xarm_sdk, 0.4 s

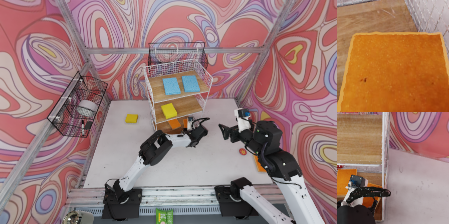R 238 -230 352, 89 28 -35, 31 -95 4, 90. L 408 -95 44, 82 0 -57, 3 -100 4, 56. Camera -132 57 884, 64 -1 -77, -1 -100 0
right.set_servo_cartesian([237.8, -230.3, 352.3, 173.4, -69.1, 24.1])
right.set_gripper_position(843)
left.set_servo_cartesian([407.9, -95.1, 43.8, 176.3, -55.5, 4.7])
left.set_gripper_position(519)

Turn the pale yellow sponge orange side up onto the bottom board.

right.set_servo_cartesian([236.8, -239.9, 354.4, 179.2, -65.5, 15.5])
right.set_gripper_position(849)
left.set_servo_cartesian([420.6, -85.4, 24.0, 181.6, -55.2, 1.9])
left.set_gripper_position(150)
